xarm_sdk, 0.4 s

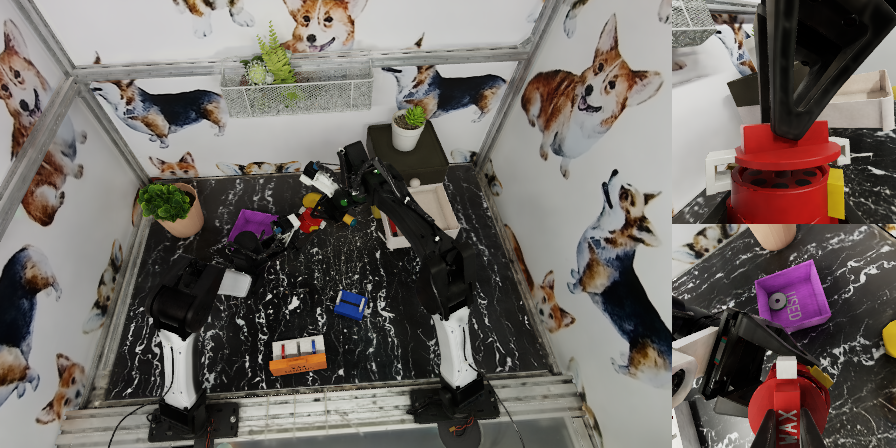R 435 -4 209, 15 69 -70, 86 -44 -25, 16. L 441 20 156, 54 -84 8, -79 -54 -27, 56. Camera -110 -26 954, 56 -3 -83, -6 -100 -1
right.set_servo_cartesian([435.5, -4.4, 208.9, -160.2, -41.6, 49.2])
right.set_gripper_position(144)
left.set_servo_cartesian([440.5, 19.8, 155.7, -73.5, -73.4, -162.8])
left.set_gripper_position(513)

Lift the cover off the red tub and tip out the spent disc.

right.set_servo_cartesian([438.8, -9.1, 219.9, -159.5, -42.4, 47.8])
right.set_gripper_position(2)
left.set_servo_cartesian([440.5, 22.6, 151.5, -76.0, -73.6, -159.9])
left.set_gripper_position(388)
